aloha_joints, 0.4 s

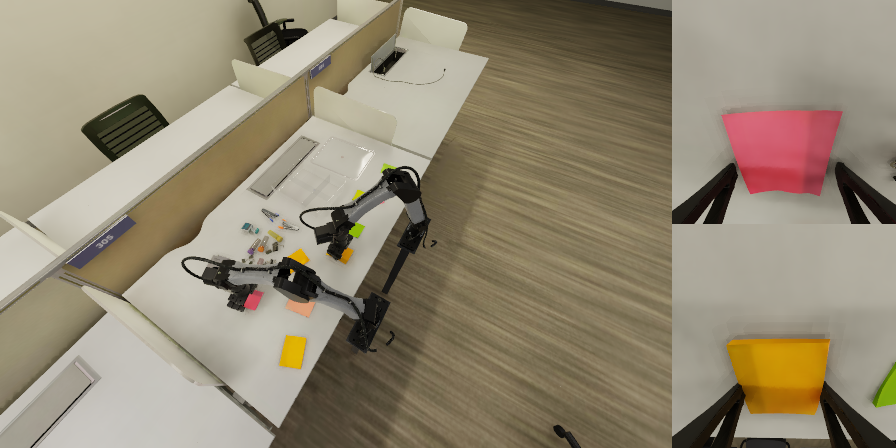R joints 48 115 77 -52 0 46, 241 40 18, 0 1 -100, 4 -100 -1, 74. L joints 20 142 122 -70 -1 7, 447 399 14, -2 2 -100, 23 -97 -2, 92. Camera -5 473 1016, 28 -46 -84, -85 -52 0
[0.350, 2.484, 2.134, -1.227, -0.024, 0.118, 0.99, 0.834, 2.000, 1.346, -0.912, -0.006, 0.802, 0.79]

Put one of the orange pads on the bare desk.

[0.350, 2.484, 2.134, -1.228, -0.024, 0.113, 0.97, 0.834, 2.001, 1.346, -0.909, -0.006, 0.800, 0.70]
